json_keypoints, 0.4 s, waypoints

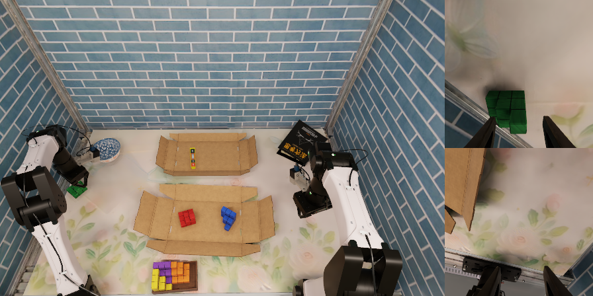R 230 -326 169, -2 0 -100, 34 -94 -1, 44. L 417 468 58, 0 0 -100, -59 -81 0, 51. Camera -119 -62 895, 64 -1 -77, -1 -100 0
{"right": {"points": [232.4, -326.1, 288.9, 219.5, -295.5, 169.2, 241.5, -355.6, 168.6]}, "left": {"points": [416.7, 467.6, 177.7, 396.0, 439.0, 57.7, 437.7, 496.5, 57.8]}}

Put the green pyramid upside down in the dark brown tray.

{"right": {"points": [232.4, -326.1, 289.1, 219.8, -296.0, 169.4, 241.4, -355.1, 168.8]}, "left": {"points": [417.5, 471.5, 171.0, 394.5, 441.7, 51.6, 436.6, 499.6, 50.5]}}
